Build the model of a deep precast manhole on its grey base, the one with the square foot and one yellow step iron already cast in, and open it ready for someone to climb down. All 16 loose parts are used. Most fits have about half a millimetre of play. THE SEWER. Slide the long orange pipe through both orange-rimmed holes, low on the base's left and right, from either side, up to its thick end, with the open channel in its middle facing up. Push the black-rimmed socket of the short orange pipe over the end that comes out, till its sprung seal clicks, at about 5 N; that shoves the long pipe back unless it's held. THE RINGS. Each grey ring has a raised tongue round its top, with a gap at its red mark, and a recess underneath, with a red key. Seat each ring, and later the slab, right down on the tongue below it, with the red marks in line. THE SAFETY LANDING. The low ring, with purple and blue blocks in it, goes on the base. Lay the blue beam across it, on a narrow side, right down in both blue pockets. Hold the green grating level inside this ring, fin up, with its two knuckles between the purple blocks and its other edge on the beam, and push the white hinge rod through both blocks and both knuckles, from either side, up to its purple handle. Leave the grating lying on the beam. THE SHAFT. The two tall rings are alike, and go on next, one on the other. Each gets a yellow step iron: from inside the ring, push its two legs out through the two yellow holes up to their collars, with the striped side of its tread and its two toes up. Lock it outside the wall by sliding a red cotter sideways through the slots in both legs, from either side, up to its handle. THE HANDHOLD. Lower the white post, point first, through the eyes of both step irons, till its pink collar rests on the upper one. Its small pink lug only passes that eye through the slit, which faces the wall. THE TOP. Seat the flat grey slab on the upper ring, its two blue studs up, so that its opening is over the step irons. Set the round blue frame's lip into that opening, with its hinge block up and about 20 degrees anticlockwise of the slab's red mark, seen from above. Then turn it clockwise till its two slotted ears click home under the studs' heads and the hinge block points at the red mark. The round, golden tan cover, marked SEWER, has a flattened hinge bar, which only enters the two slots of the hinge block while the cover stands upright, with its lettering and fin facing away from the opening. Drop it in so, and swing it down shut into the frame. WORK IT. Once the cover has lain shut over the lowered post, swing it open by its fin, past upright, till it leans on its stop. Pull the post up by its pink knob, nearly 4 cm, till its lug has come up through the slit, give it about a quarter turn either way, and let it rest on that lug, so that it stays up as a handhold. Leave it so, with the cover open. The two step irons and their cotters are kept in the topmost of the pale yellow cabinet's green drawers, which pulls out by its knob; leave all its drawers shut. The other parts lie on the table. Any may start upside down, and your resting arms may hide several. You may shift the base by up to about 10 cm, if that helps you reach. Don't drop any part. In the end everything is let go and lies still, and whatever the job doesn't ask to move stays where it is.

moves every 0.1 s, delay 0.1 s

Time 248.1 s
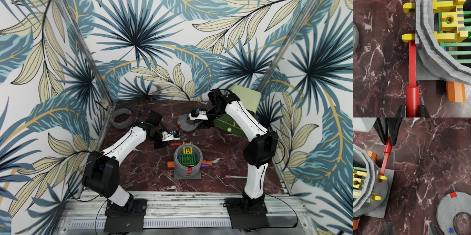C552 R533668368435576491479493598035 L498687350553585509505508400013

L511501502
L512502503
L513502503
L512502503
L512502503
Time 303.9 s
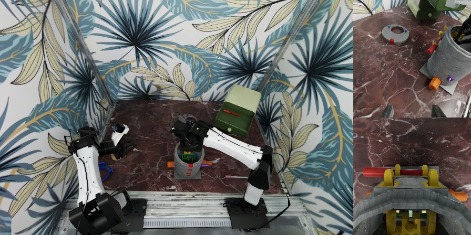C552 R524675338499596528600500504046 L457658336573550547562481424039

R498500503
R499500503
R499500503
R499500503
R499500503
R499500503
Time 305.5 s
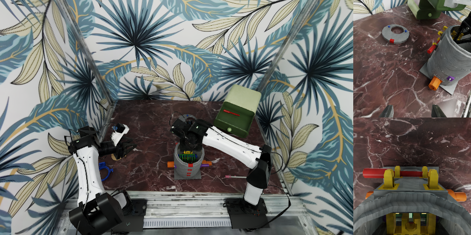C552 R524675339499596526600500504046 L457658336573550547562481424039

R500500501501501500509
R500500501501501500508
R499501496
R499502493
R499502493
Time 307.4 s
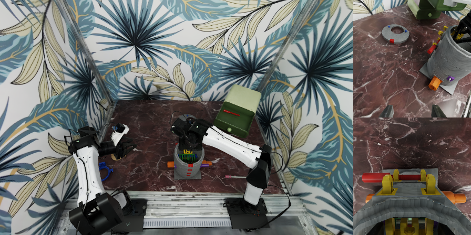C552 R524674340500596527600500502055 L457658336573550547562481424039

R500477494500499501500
R501477494
R503478493
R503486495
R503492496
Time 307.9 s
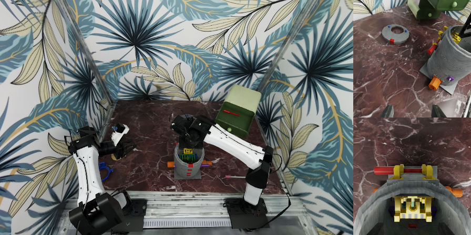C552 R524666338498596528600502503055 L457658336573550547562481424039

R503498498
R501498499
R500498500
R499497500
R499497501
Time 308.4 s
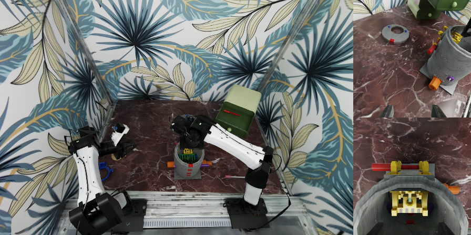C552 R525666337499596527600500503055 L457658336573550547562481424039

R499497501
hold
hold
hold
hold
R504498508500497499460
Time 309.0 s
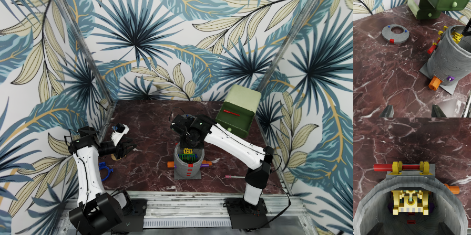C552 R524665337499596527600501503055 L457658336573550547562481424039

R509495516501493498460
R521489532502486496479
R532485546503481494500
R544481555504475491500
R549479556505470489500
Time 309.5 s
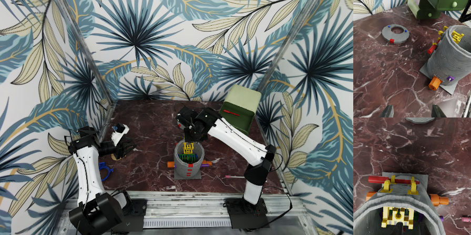C552 R530661347498596529599498513016 L457658336573550547562481424039

R554481553504466486500
R555483551503463484500
R557492552501463482500
R558500554500462481500
R558509553498463481500
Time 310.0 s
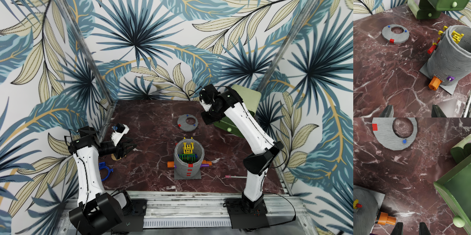C552 R553654370503594535588481543016 L457658336573550547562481424039

R558513552497464481500
R560516550496465482500
R563518549495465483500
R561520542495468485500
R557523536494471487500
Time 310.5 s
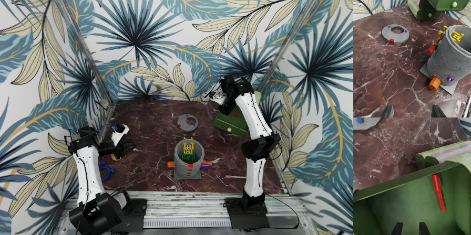C552 R580660391513594532562467571016 L457658336573550547562481424039

R538521524495477491500
R523517519497482494500
R507510512498487497500
R502506508499491499500
R501505506500495501500
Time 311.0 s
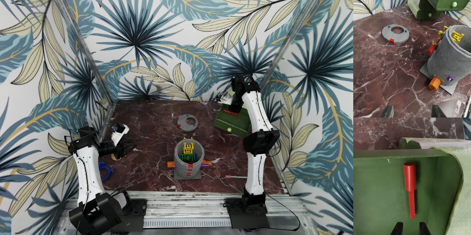C552 R594667399517594529543466584016 L457658336573550547562481424039

R502504502499497501500
R501502502
R502502502
R502502502
R502503501
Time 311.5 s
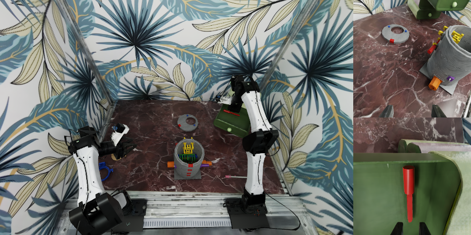C552 R594667400517594530540466585016 L457658336573550547562481424039

R501503501
R501503501
R501502501
hold
hold
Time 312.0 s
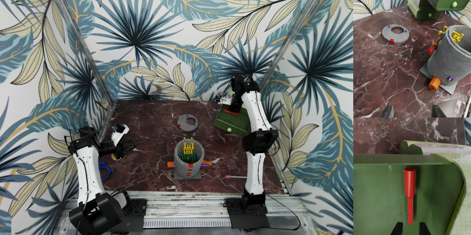C552 R594668400515594529539467586016 L457658336573550547562481424039

hold
R500498500
hold
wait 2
R502506501
R503512503
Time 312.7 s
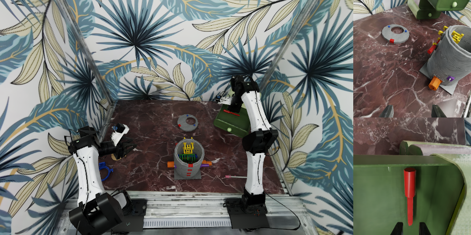C552 R594668400515595529539467586016 L457658336573550547562481424039

R504515503
R503502504504500501500
R502493505507500501500
R502487505508499501500
R502489504507499501500
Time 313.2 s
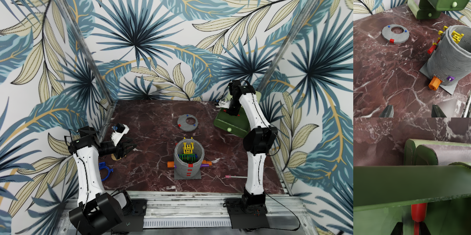C552 R595678401516596524540471587016 L457658336573550547562481424039

R502492504506499501500
R502495503505500501500
R502496502504500500500
R501493501504500500500
R501491500504500500500
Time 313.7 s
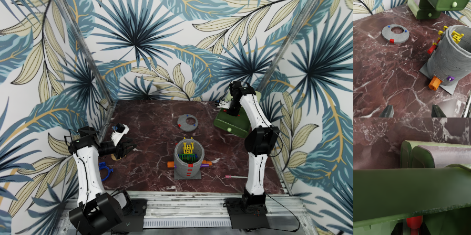C552 R596679402515595527540469587015 L457658336573550547562481424039

R501491499503500500500
R501491499
R501491499
R501491499
R501491499
R500492499
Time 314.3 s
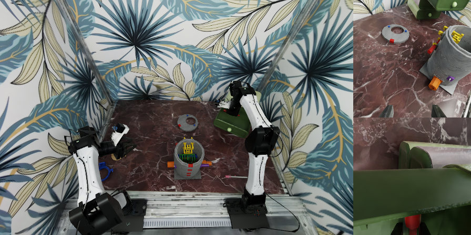C552 R596679403515595528540468586015 L457658336573550547562481424039

R500494499
R500497499
hold
hold
R500502500
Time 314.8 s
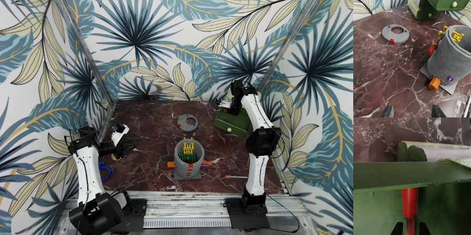C552 R596677402515594530540467586015 L457658336573550547562481424039

R500502500
R500502500
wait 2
R500504501
R501507502
R501507502
R501507503
R501507504
R502506503
R502505502
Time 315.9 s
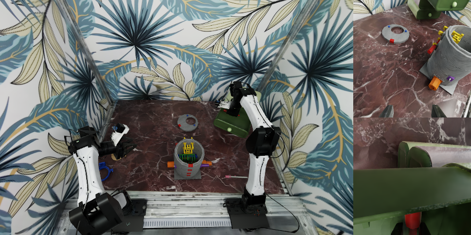C552 R596679403515594530540467586015 L457658336573550547562481424039

R501505501
R501505501
R501505501
R501505500
R501505500
R501505500
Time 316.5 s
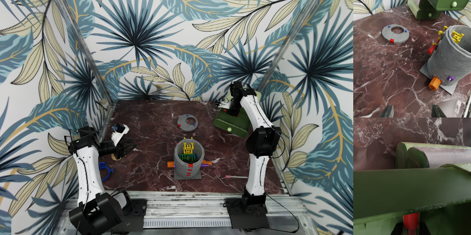C552 R596679403515594531539466585015 L457658336573550547562481424039

R500505499
R500505499
R500504499
R500504499
R500504499
R500504499
R500504499
R500504499
R500504500
R500504500
R500503500
R500503500
R500503500
R500503500
R500503500499500500484
R500503500499500500484
R500502500500500500493
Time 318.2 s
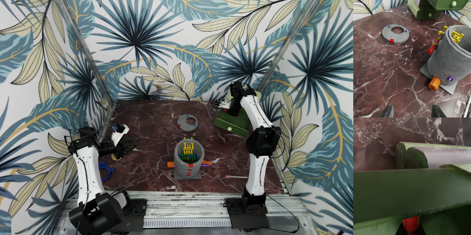C552 R596680403515594531540466585007 L457658336573550547562481424039

R500502500500500500493
R500502500500500500493
hold
R500502499
R500502499
R499502499
R499502499
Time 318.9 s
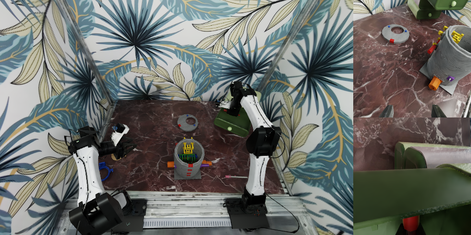C552 R596680404515594531540465585007 L457658336573550547562481424039

R499502499
R499502499
R499502499
R498495497 L500500500500500500508
R497487496 L500500500500500500508
R496473492 L500500500500500500505
R495460487
R496447477
R497440469504500501493
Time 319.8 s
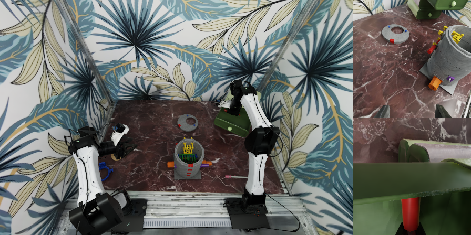C552 R596677402515595527540469586007 L457658336573550547562481424047

R492445467507499503493 L502495506496499497500
R486443468513499505493 L503489511492498494500
R468445492524497511493 L508477526482496487500
R452450520534495516493 L513466538475494482500
R434453547542493521493 L520463545467493478500
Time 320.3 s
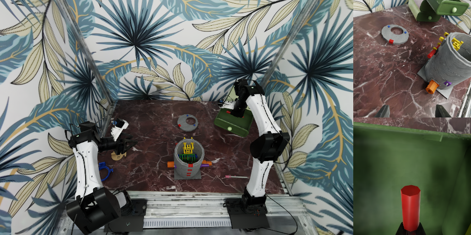C552 R593667391511595529540469586007 L457655341575550543562470427047

R425453561545491525493 L525464546462491475500
R419441562548490529493 L532468544457490475500
R416426557551488532493 L537471543455490475500
R415412544551486534493 L544475540452491477500
R410405532551482535493 L547479539451492479500
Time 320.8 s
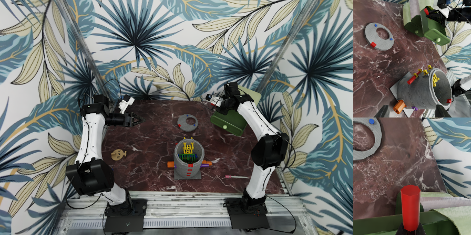C552 R569667407484578561542449576007 L468643361585545528553427456047

R418410516548482533493 L554485536448492481500
R423419502544480532493 L559490533445493483500
R438432486540482529493 L564495526444494486500
R452435478540484527493 L565498522445495488500
R464436465539486526493 L565504513446496492500
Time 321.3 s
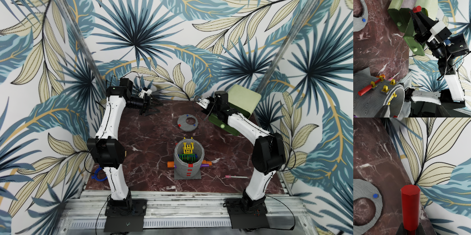C552 R543666410451545574544439566007 L490640377592539508538408511047

R469435457539486525493 L564507508448496494500
R475435449538486524493 L556508502457497496500
R481438446536487523493 L549508500465498498500
R488436453532490521493 L536504500478498498500
R492435461528492519493 L527502501487499498500
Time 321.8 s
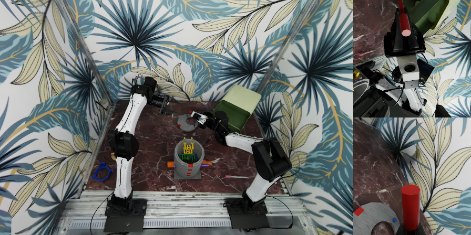C552 R534671392433518572546434559007 L513644379594534490533426558047

R494430475525495516493 L516501501493499498500
R495430483522496514493 L510497501497500498500
R495436488519498511493 L506495500
R496444489516498509493 L505494499
R497450490513498508493 L505495499
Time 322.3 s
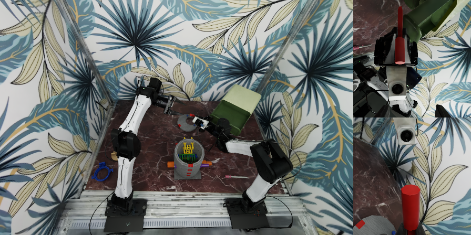C552 R533667386429503570549431553007 L518646380594533489531432566047

R497452490512499508493 L505495499
R498452491512499508493 L505495499
R498457492511499507493 L504496499
R500470495508500505493 L502498500
R500485499504500503493
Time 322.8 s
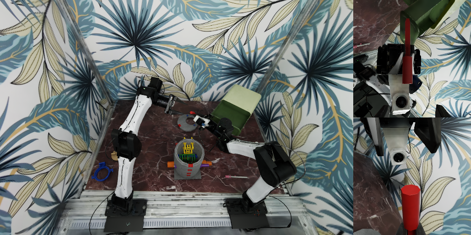C552 R532656384428493569552430548007 L519644379594531488531431565047

R500496501 L499502501
L499503501
L499503501
L499503501
L499503501
L500503501
L499503501
L499503501
L500502500
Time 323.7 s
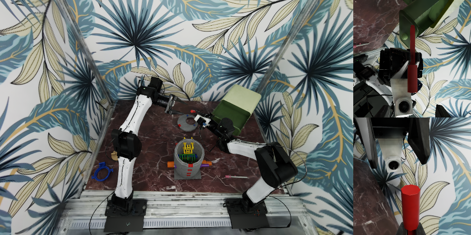C552 R532654384428490568554430546007 L519644379594531488531430565047

R500502501
R500503501
R500503501
R500503501
R500503501
R500503501
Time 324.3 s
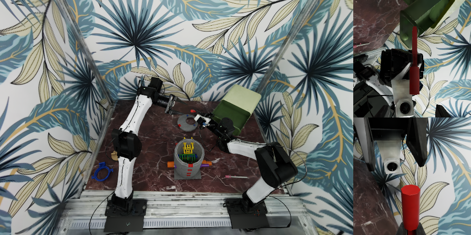C552 R532653384428489568554429546007 L519645379594531488531431565047

R500503500
R500502500
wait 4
L507501500502499500500
L514503501
L514500500
L516490498505499500500
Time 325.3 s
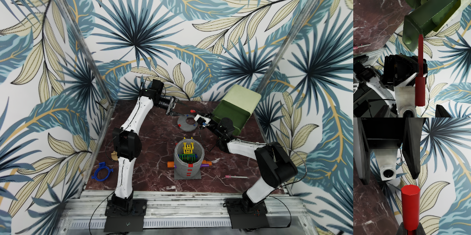C552 R532654384428490568554430547007 L521649380594531487531433567047

L513488498506498500500
L511489498505498500500
L510488498504498500500
L509487498505498500500
L508488498504498500500
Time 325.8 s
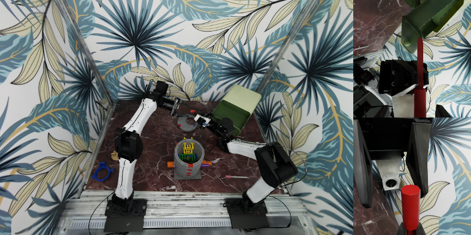C552 R532654384428490568554430547007 L526650380594531487531432566047

L507488497504499501500
L508487497504499500500
L505487497504499500500
L504487498504498500500
L501488498503498500500
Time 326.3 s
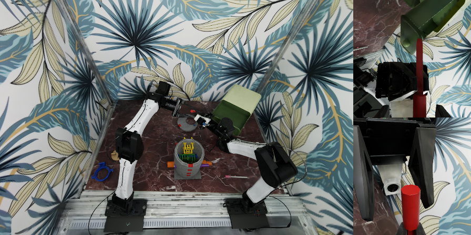C552 R532654384428490568554430547007 L529651380594531487531431566047

L500488498503498501500
L500486498504499500500
L500485498504499500500
L500485497504499500500
L501487498503499500500
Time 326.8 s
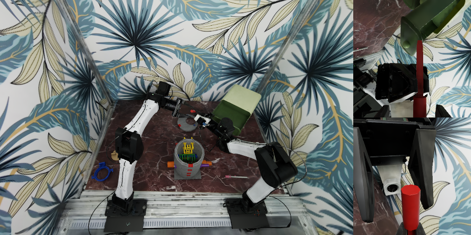C552 R532654384428490568554430547007 L529651380594531488531431566047

L501491499
L501497501
L500502501
L500503501
L500503501
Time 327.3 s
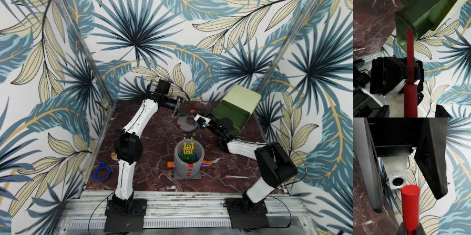C552 R532654384428490568554430546007 L529647379594532490530429564047

L500503501
L500503501
L500503501
L500503501
L500503501
L500503501
L500503501
L500503501
L500503501
L500502500
L500502500
L500502500
L500502501500500500460
L500502500500500500460
L500502501500500500473
L500502501500500500488
L500502501500500500488
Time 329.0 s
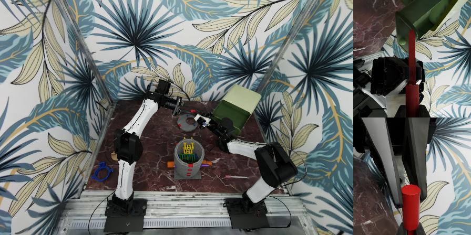C552 R532654384428490569554429546007 L529647379594532490531429564013

L500501501500500500488
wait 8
R499501500500500500529
R499501500500500500529
R500501500500500500521
R501499501
R501498502
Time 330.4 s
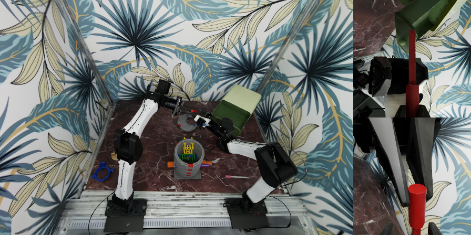C552 R532654383427491568553430547034 L529647379594532490530429564013

R501498502
R501498502
R501497501
R500497501
R501497501
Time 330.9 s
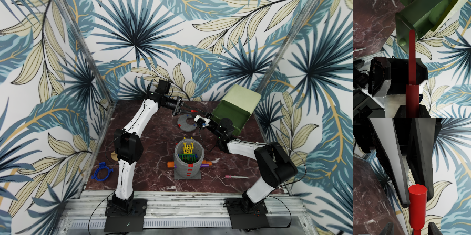C552 R532655383427491568553430547034 L529648379594532490530429564013

R501497501
R501497501
R500497501
R501498501
R500498501
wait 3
R502499498 L499500501
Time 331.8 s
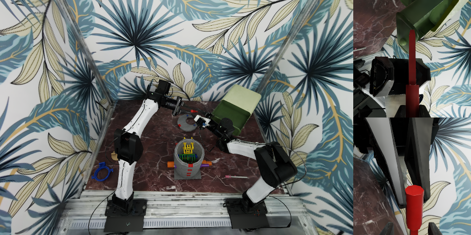C552 R532654384427490568553429547035 L529648379594532490531430564013

R505499495 L498500501
R511500489
R517502484
R520499479499499499500
R521493478499499499500
R517492478494497497500 L494501503505500501490
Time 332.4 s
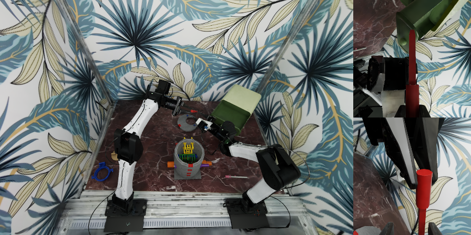C552 R536657380428492569553430548035 L529648379594532490531429564013

R513498478488494494500 L488501506510499502490
R509506476481492491500 L473502511521499506490
R508513473476491489500 L461504516531499509490
R505518471471489489500 L448503516539501514490
R505522469468488489500 L442503514544503517490
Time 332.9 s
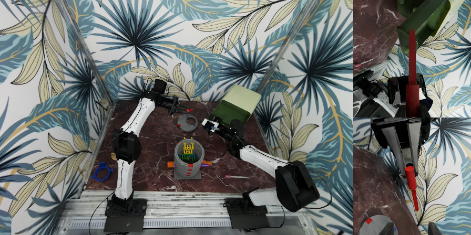C552 R540653372424506565546434559035 L522650383593538496534421550013

R503536471459486489500 L440500507546507520490
R501549471452484489500 L439498500547510523490
R501552470447483491500 L443495491547515524490
R501554467443483494500 L447493484547520525490
R503544461441485498500 L461500473544526525490
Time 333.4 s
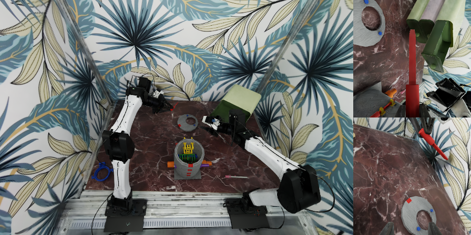C552 R541662368419541543529463588035 L499654387582556512556417503013

R504531455441486502500 L472509467542531524490
R505513454444489506500 L482518458541538523490
R505501454446491509500 L487520454543542522490
R503493459454494510500 L490521452543545520490
R502488464461496510500 L493519452543547518490
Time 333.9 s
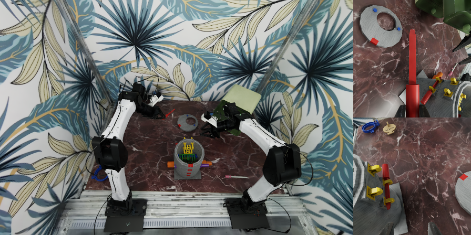C552 R542673361418556503518522596035 L490661374571570510563445445013

R501487470472498509500 L494518455542548516490
R501487477481499508500 L494521456540548515490
R501488482487499507500 L497522461535543513490
R500489487491499506500 L500521466531539511490
R500490490493499506500 L504515478524528508490
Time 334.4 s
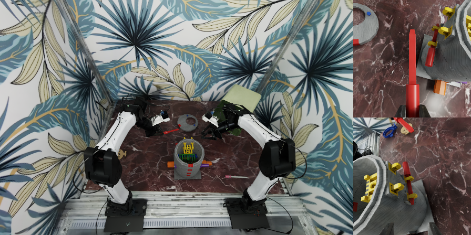C552 R543672356416552488515544589035 L489671356562579503524484404013

R500490492494500505500 L505510486517519505490
R500492493494500505500 L504504494512511503490
R500494495496500503500 L503500495508506502490
R500496496497500502500 L501498495505503501490
R500499498 L500497494503501501490
